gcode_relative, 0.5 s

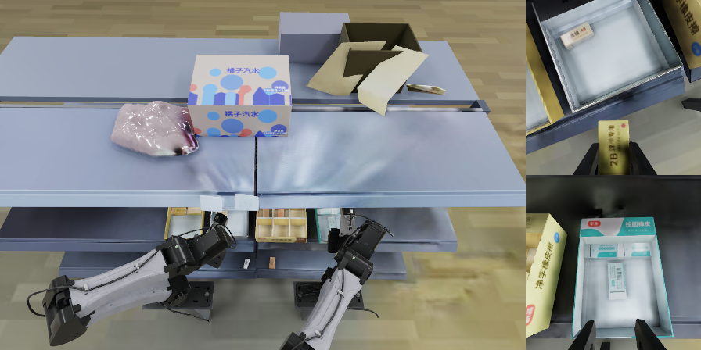R 179 -270 91, 70 0 -71, 0 -100 0, 34. L 133 120 76, 47 -16 -87, -38 -92 -3, 26. Camera -169 -17 971, 54 -1 -84, 0 -100 1

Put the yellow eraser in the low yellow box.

T1 G91 G1 X0.0 Y0.0 Z0.0 A0.0 B0.0 C0.0 S34.4
T2 G91 G1 X38.5 Y39.2 Z14.5 A-5.8 B-8.5 C9.6 S0.0
